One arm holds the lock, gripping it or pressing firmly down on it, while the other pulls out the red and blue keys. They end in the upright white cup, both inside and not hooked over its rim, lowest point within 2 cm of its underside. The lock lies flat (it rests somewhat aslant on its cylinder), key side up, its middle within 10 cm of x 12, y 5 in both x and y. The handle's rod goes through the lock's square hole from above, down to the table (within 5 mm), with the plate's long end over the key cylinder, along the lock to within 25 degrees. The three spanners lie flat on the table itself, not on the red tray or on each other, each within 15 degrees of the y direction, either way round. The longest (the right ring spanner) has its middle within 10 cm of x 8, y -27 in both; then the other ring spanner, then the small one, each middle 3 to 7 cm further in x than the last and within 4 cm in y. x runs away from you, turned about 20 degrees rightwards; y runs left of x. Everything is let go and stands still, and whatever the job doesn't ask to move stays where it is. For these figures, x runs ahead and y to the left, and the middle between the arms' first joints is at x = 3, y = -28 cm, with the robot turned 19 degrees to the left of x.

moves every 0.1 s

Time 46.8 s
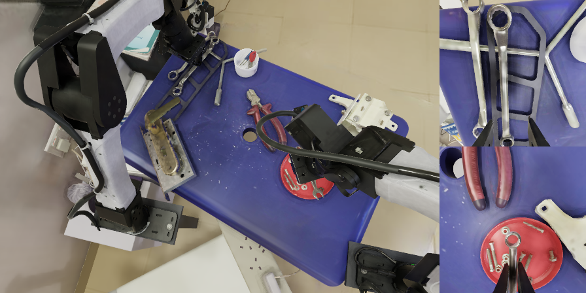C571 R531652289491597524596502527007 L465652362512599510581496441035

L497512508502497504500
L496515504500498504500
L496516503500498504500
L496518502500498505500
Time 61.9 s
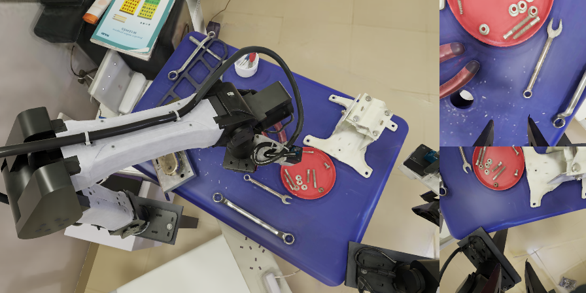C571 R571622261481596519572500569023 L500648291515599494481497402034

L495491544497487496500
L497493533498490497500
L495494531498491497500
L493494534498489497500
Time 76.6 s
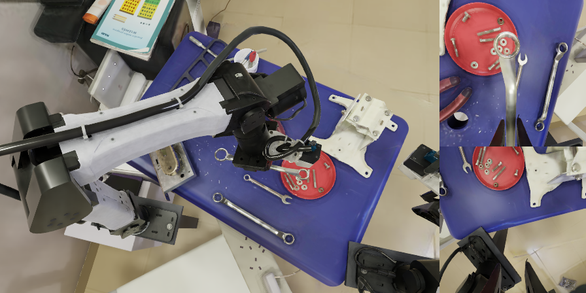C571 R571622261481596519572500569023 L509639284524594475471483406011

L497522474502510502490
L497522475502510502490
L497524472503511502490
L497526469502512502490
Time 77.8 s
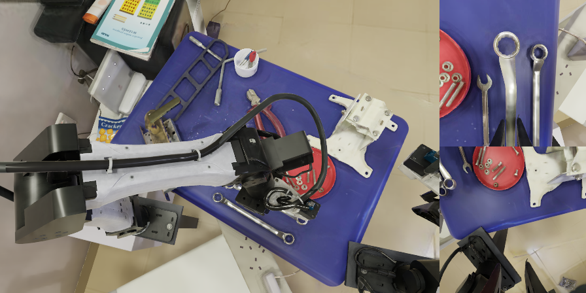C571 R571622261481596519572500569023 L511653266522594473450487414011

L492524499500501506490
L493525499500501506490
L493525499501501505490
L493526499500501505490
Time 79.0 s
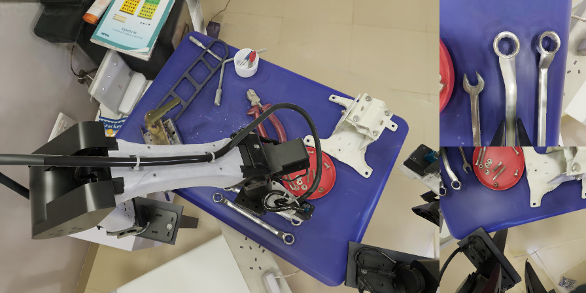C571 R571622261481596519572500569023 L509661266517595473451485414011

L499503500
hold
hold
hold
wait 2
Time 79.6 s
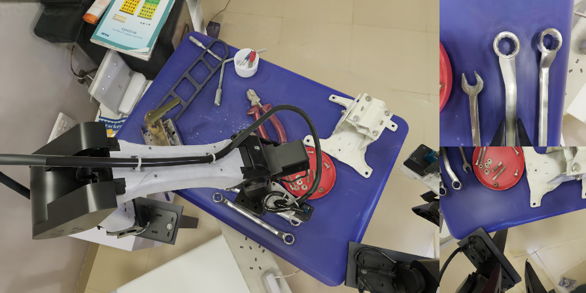C571 R571622261481596519572500569023 L509661266517595474450485414011

L500500500499500500522
L500500500499500500522
L500500500500500500516
hold
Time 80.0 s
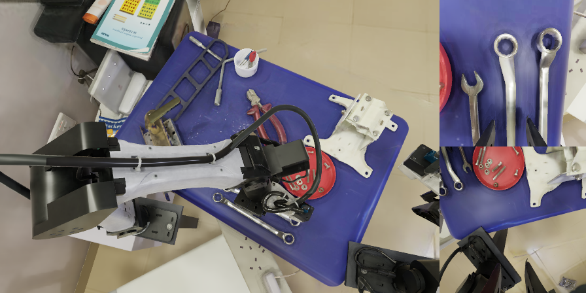C571 R571622261481596519572500569023 L509661266517595474450485415031

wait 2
L503493504
L505486508
L510472514
L516461519
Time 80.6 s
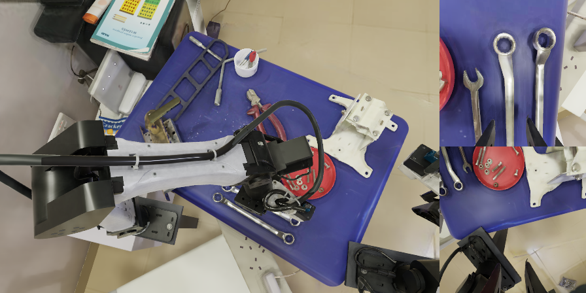C571 R571622261481596519572500569023 L509657267514595473450483415031

L516450517501499496500
L511445512500499497500
L508441507500499496500
L508437507501499494500
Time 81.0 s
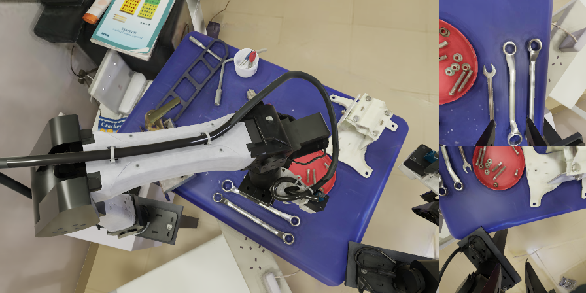C571 R571622261481596519572500569023 L510643269511595472450481415031

L508452506501499493500
L508467505502499493500
L504480504501499495500
L502484503501499496500
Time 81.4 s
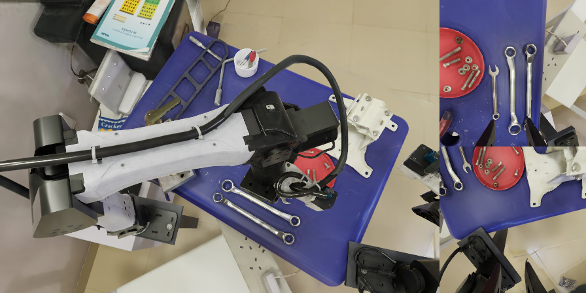C571 R571622261481596519572500569023 L512637270513595473450483415031

L502484504501499495500
L502484504501499495500
L502486503501499496500
L502489502500499497500
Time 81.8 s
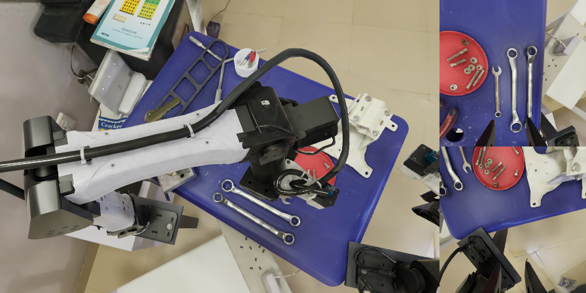C571 R571622261481596519572500569023 L512634270516595474450485415031

L501495501
hold
hold
hold
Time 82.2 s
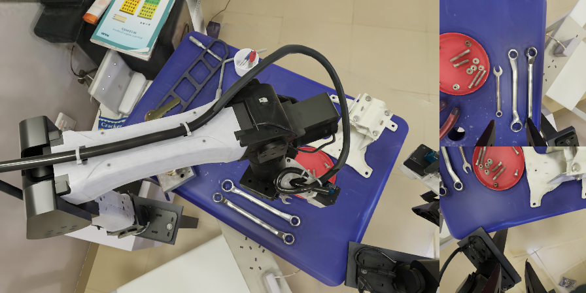C571 R571622261481596519572500569023 L512633271517595474450485414031

hold
hold
hold
hold
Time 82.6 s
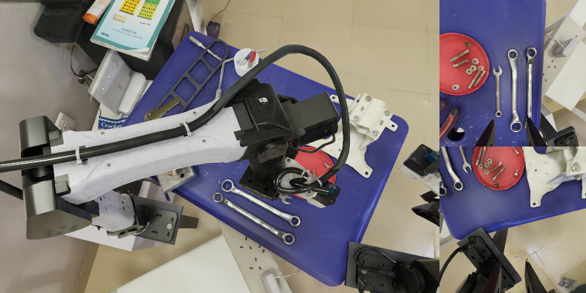C571 R571622261481596519572500569023 L512633271517595473450485415031

hold
hold
hold
hold
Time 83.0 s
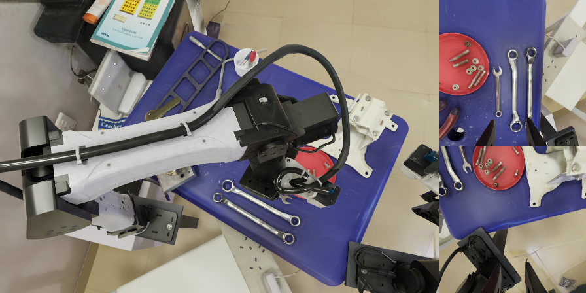C571 R571622261481596519572500569023 L512633271517595473450485415031

hold
hold
hold
hold
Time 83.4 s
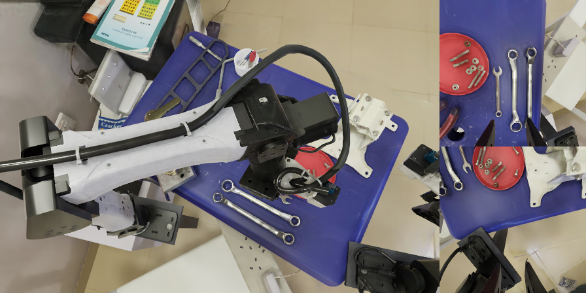C571 R571622261481596519572500569023 L512633271517595473450485415031

done
